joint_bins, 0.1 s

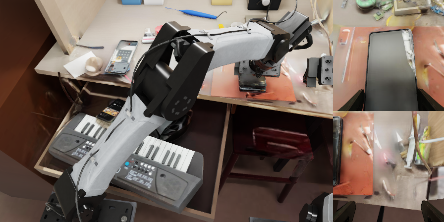R joints -16 92 58 -26 -8 -14, 375 -315 91, 51 0 -86, 0 -100 0, 91. L joints -47 146 126 -43 -27 -40, 459 -151 43, 61 1 -80, 0 -100 -1, 73. Camera -85 -5 560, 57 14 -81, 14 -99 -8

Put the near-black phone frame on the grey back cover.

128 128 128 128 128 128 254 128 129 128 129 128 128 173
